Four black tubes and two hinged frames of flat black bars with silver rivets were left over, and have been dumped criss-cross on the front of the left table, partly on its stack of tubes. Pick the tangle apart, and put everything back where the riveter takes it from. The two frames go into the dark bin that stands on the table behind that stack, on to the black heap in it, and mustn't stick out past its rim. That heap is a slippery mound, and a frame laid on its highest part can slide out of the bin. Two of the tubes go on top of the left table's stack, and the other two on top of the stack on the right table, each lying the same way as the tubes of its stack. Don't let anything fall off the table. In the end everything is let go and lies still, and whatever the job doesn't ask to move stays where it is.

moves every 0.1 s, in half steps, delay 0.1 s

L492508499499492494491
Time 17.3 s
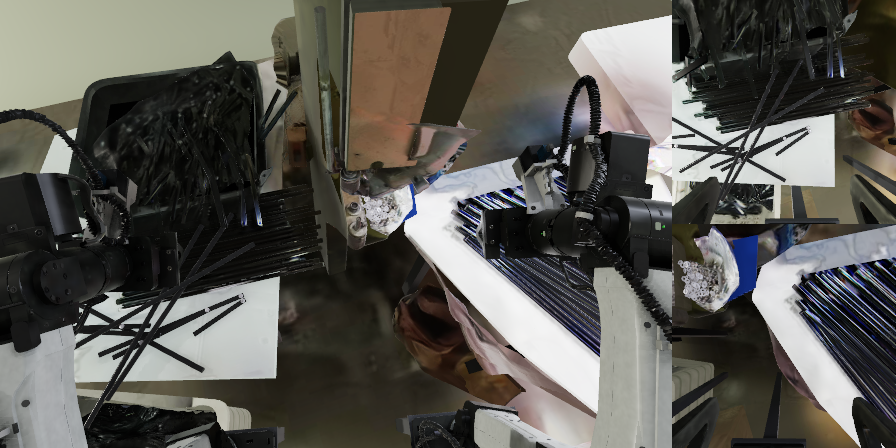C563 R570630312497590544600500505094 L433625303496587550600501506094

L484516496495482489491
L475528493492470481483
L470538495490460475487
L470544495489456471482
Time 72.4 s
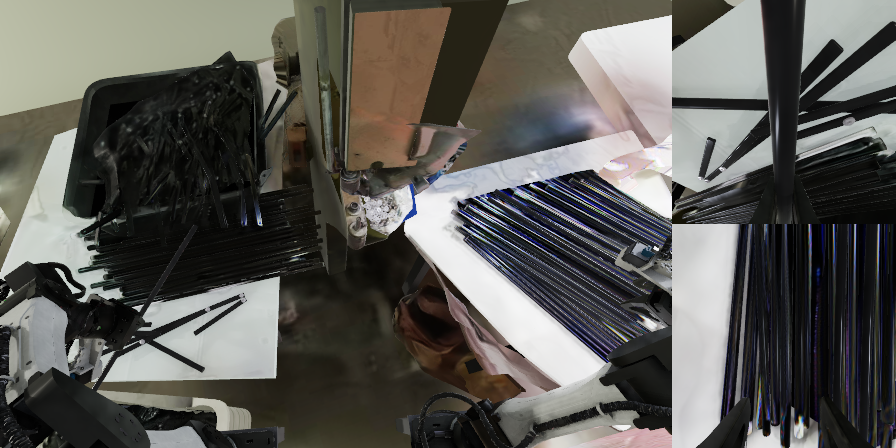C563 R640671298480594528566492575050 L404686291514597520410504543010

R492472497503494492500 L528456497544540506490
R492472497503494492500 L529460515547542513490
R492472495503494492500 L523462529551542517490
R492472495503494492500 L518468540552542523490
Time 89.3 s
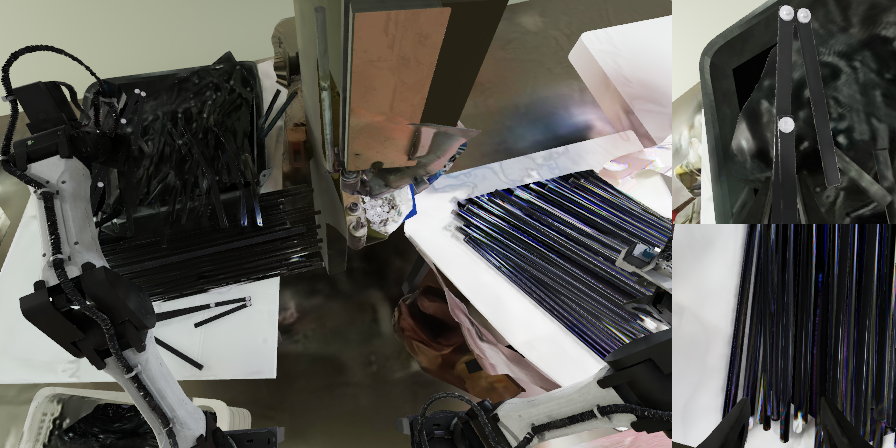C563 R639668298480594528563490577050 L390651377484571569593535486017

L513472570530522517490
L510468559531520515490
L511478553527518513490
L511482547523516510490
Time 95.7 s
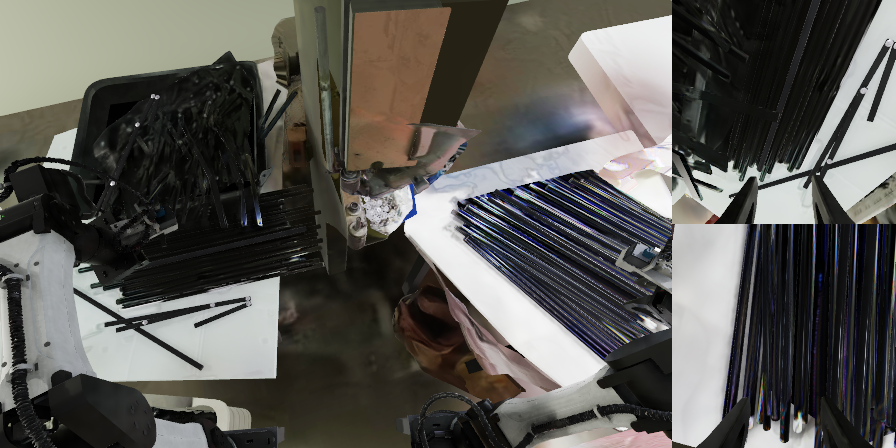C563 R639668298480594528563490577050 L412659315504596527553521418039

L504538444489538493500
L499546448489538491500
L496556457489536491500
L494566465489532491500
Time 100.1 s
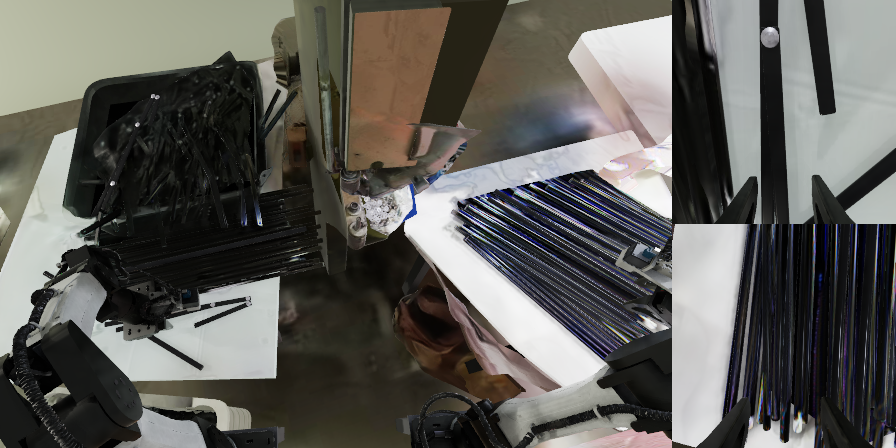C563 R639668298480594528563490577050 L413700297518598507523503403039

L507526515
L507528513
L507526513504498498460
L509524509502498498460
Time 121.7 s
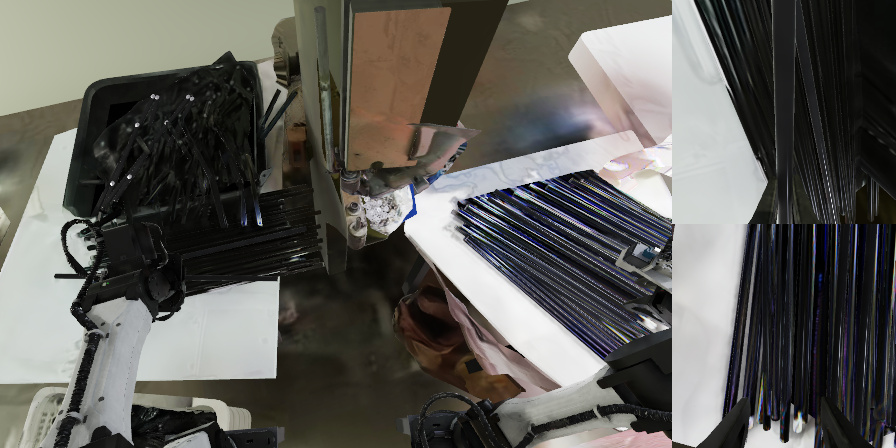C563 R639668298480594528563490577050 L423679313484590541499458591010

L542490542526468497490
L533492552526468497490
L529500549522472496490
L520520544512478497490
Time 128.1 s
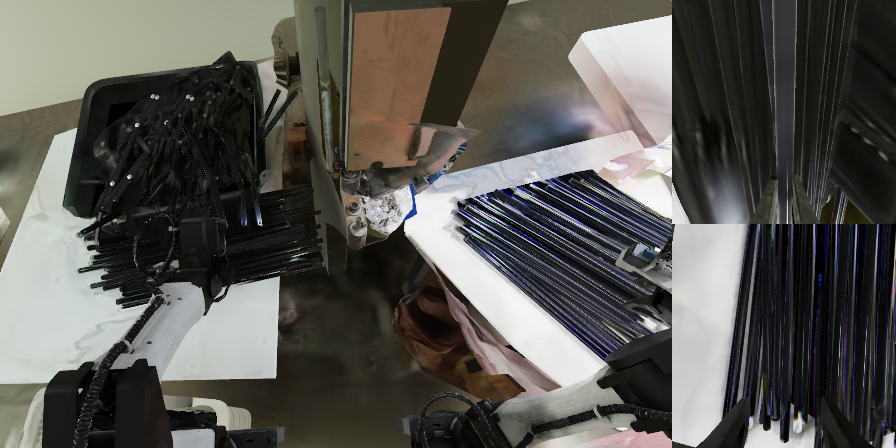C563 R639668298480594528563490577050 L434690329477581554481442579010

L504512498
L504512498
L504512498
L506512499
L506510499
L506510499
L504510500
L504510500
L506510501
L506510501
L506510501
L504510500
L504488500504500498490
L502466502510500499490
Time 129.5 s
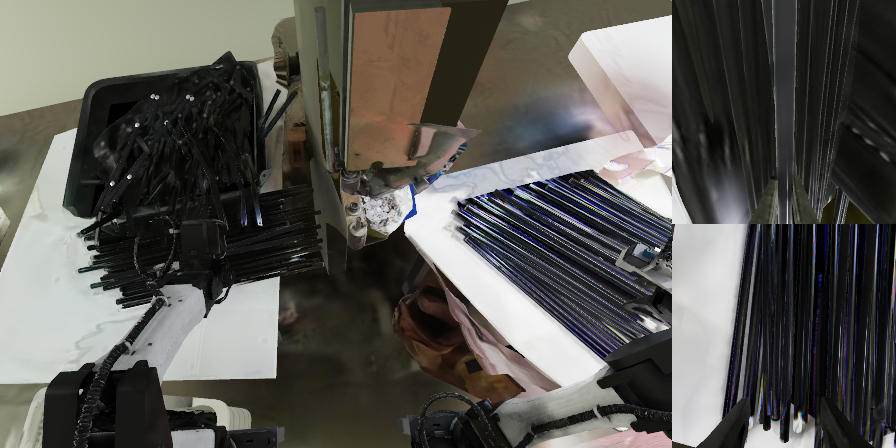C563 R639668298480594528563490577050 L434690328476580554481441579010

L499450510518498502490
L494438519524498504490
L486436543531498507490
L478442554535498510490
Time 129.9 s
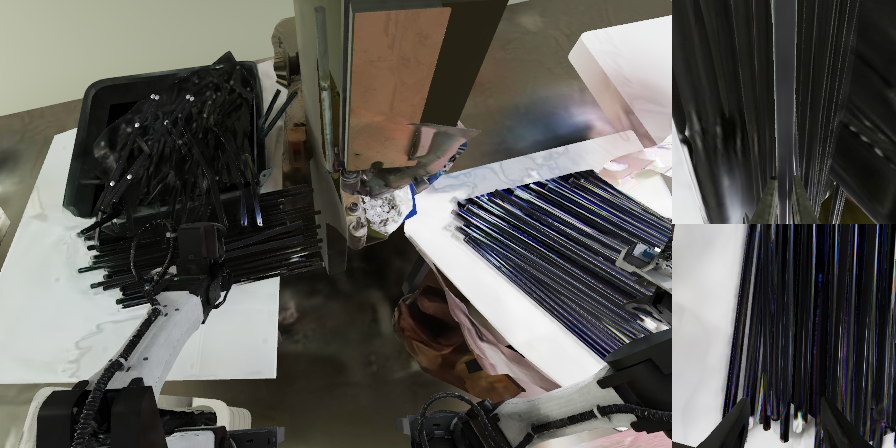C563 R639668298480594528563490577050 L434687326476580555479440577010

L471456563537498510490
L469464571541498512490
L469466565535498512490
L472478561531498511490
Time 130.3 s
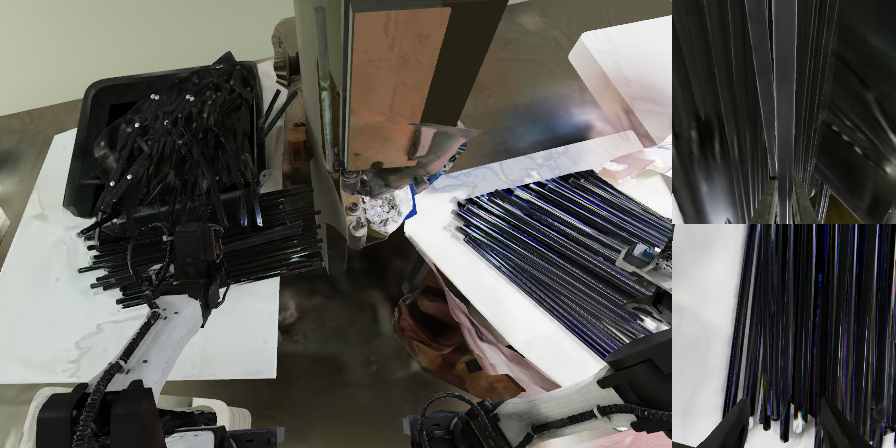C563 R639668298480594528563490577050 L433686329475575561478434572010

L476480558527500511490
L476484554525500513490
L477484552525500513490
L477478548523502512490
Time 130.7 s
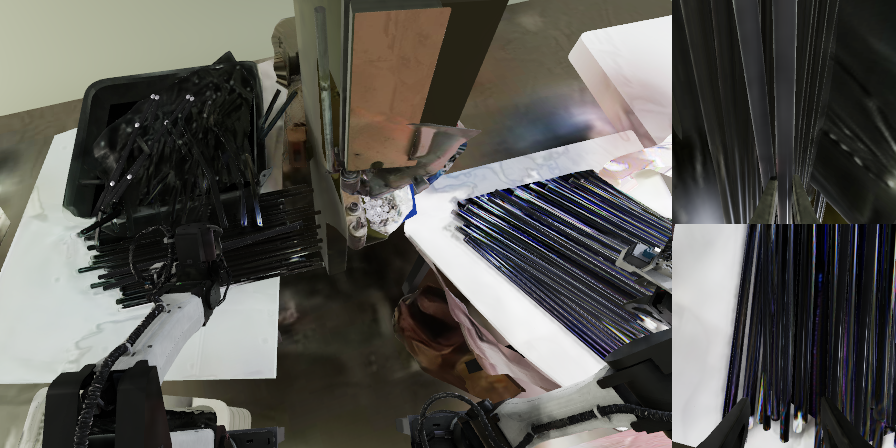C563 R639668298480594528563490577050 L432689332474572564477431569010

L477478546521502512490
L480482542519502512490
L482486540519502512490
L484488539517502510490
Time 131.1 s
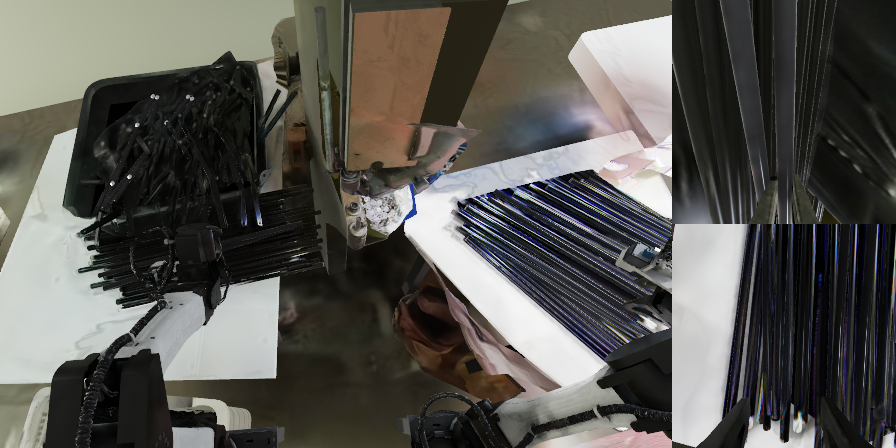C563 R639668298480594528563490577050 L430690334473570566478429567010

L486486537515502508490
L489482533515504508490
L489482531514504505490
L491482531514504505490
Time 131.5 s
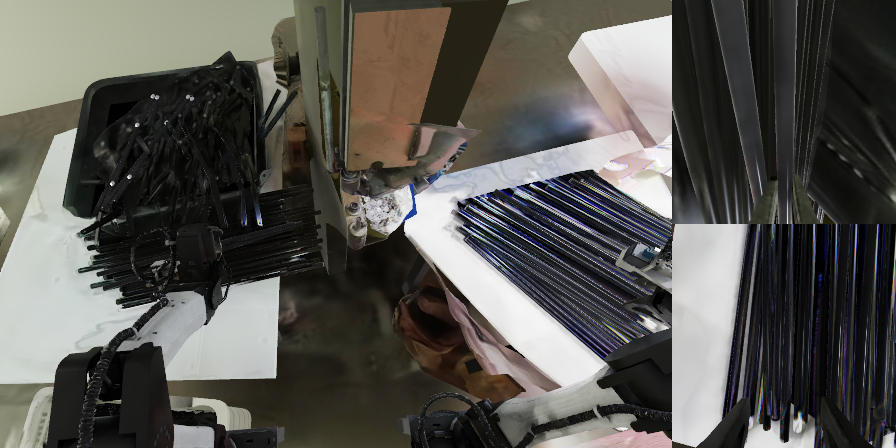C563 R639668298480594528563490577050 L430691334471569566479428566010

L491482531514504505490
L491480531514504505490
L493480531514504505490
L491480531514504505490
L491480531514504505490
L493480531514504505490
L491482531514504505490
L491480531514504505490
L493480531514504505490
L491476533514504505514
L490472537514504505511
L490474537514504505509
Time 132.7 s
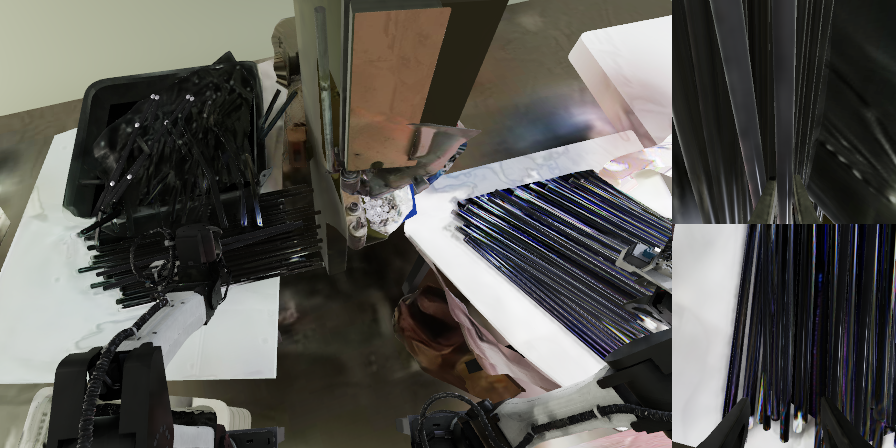C563 R639668298480594528563490577050 L429690335471568567479427565016

L493480529510504505500
L494462523510504505500
L496444518510504505500
L501422490510504505500
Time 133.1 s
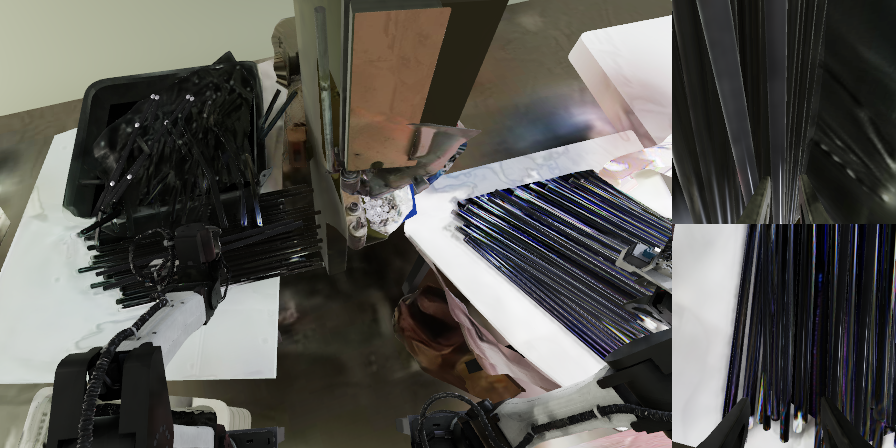C563 R639668298480594528563490577050 L429690335471568567479427565021

L507402467510504505500
L510402457512504505518
L511432451508504505518
L509464453502504504509
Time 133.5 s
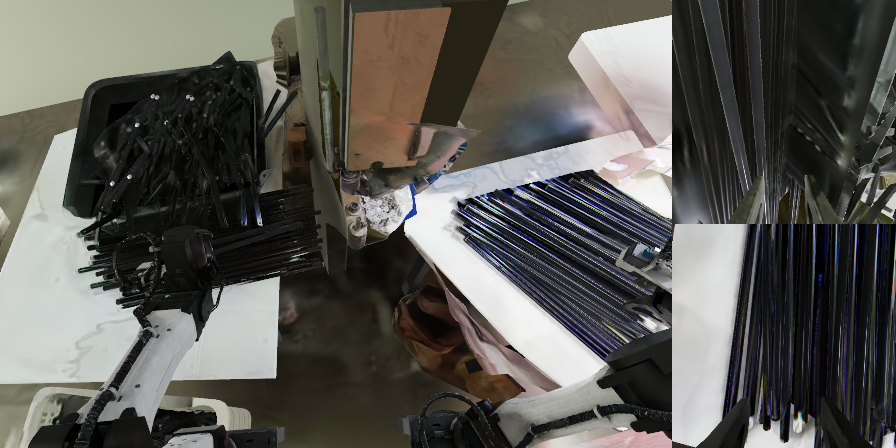C563 R639668298480594528563490577050 L430677328471565570479424561034

L508476463
L506476482504502504500
L505470492508502505511
L505470494508502505511
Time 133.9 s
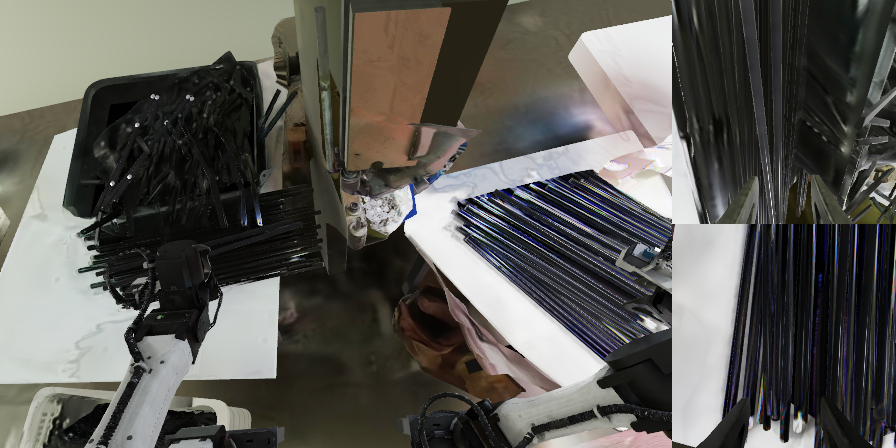C563 R639668298480594528563490577050 L431676320471567568479426564041

L503468494509502507506
L502464498509502507500
L500466500509502507500
L500468500510500505500
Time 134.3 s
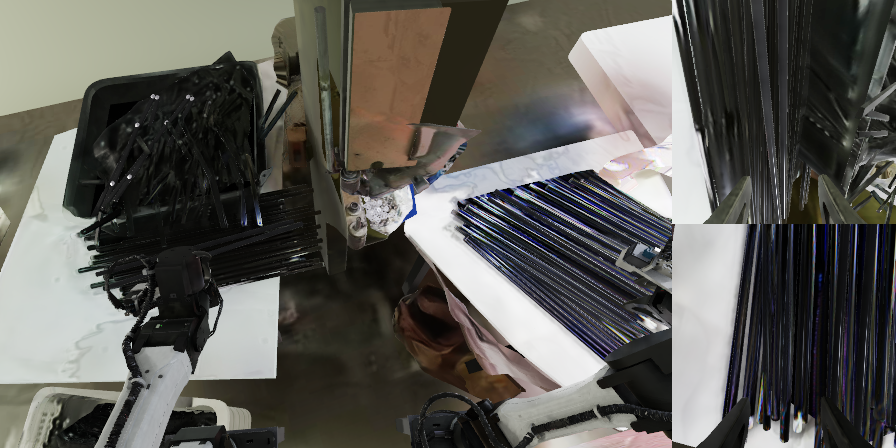C563 R639668298480594528563490577050 L432674317472568568479427565049

L498468500510500505500
L498468502509500507500
L497472508509500507500
L499474512509502507500
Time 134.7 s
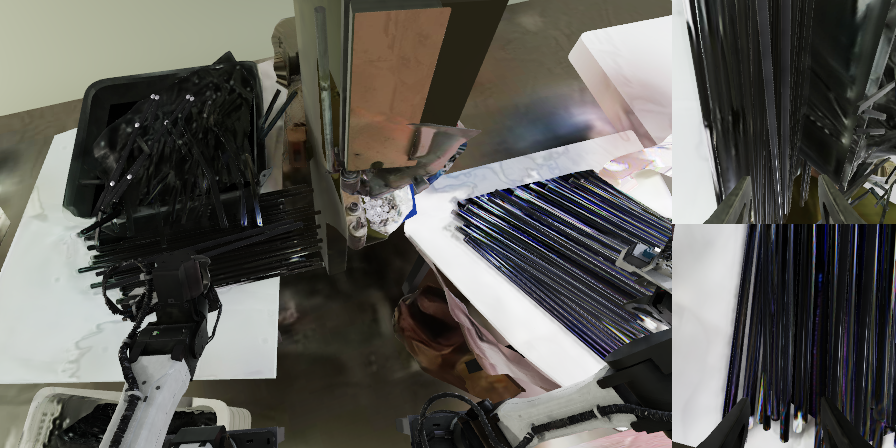C563 R639668298480594528563490577050 L432673315472568568479427565049

L496476516509502507500
L496474516512502505500
L496472518512502505500
L496472518512502505500
L498470518512502505500
L498470520512502505500
L496470520514502505500
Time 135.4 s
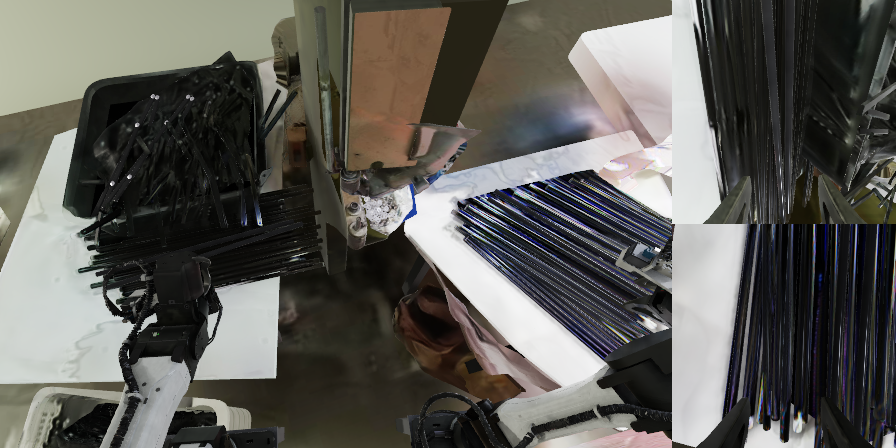C563 R639668298480594528563490577050 L432674314472569567479427566049

L496470520514502505500
L496470520514502505500
L498468522514502505500
L498468522514502505500
L498468522514502505500
L498468522514502505500
L498468522514502505500
L498468522514502505500
L498468520514502505500
L496472518512502505500
L497478514508502505500
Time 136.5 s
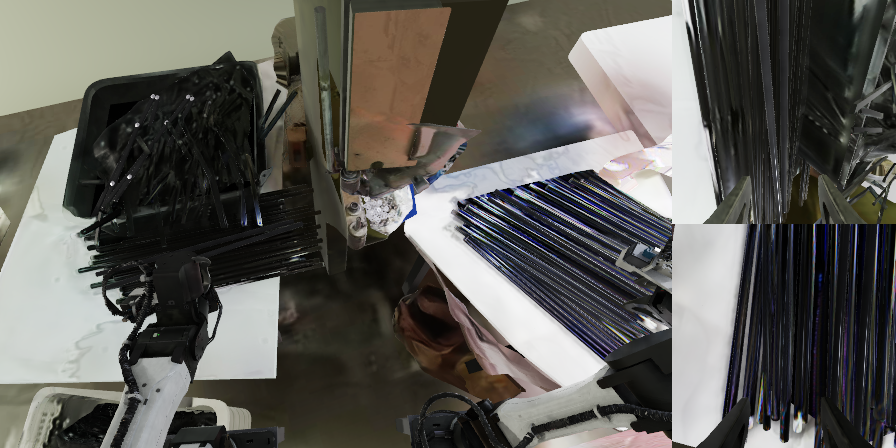C563 R639668298480594528563490577050 L432673315471567569479426564049

L497484510506500505500
L497486508
L499486508
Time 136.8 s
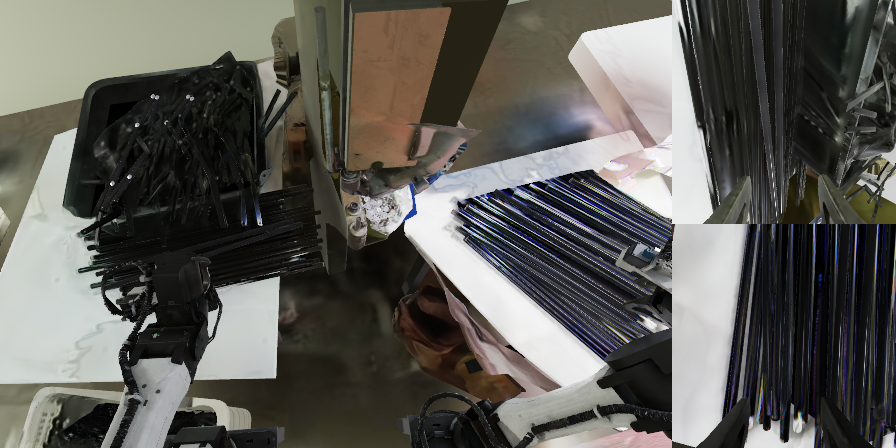C563 R639668298480594528563490577050 L432672315471566570480425563049

done
